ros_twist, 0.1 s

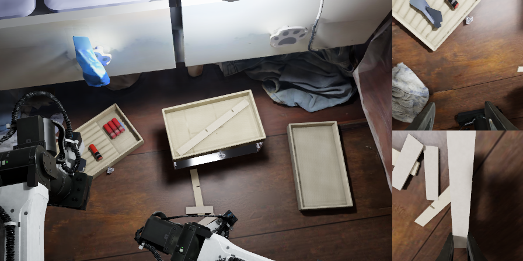R 160 28 57, -1 0 -100, -84 -54 1, 16. L 306 266 180, -1 0 -100, -26 -97 0, 60. Camera 143 26 967, 32 -5 -95, -14 -99 0

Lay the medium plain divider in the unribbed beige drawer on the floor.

right_twist: {linear: {x: 0.038, y: -0.115, z: 0.040}, angular: {x: 0.02, y: 0.00, z: 0.39}}
right_gripper: {position: 0.009}
left_twist: {linear: {x: 0.000, y: 0.000, z: 0.000}, angular: {x: 0.00, y: 0.00, z: 0.00}}
left_gripper: {position: 0.060}
